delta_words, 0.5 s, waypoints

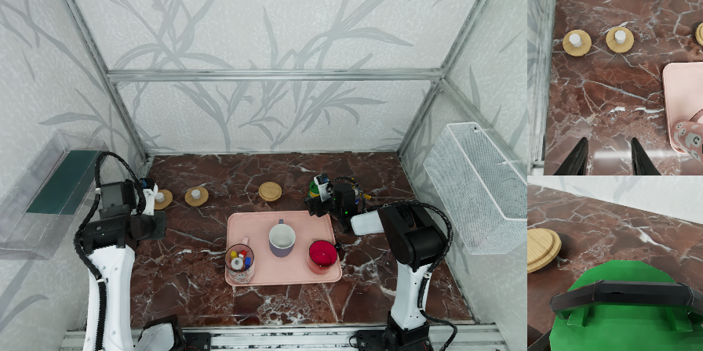R 196 847 603, -38 50 78, 90 -1 44, 79. L -292 648 373, -1 82 57, 100 0 2, 40. Camera 889, 0 77 64, 100 0 0

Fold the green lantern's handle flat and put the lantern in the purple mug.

R left 1 down 1 away 1 tipaway 0 open 1 L right 0 open 1
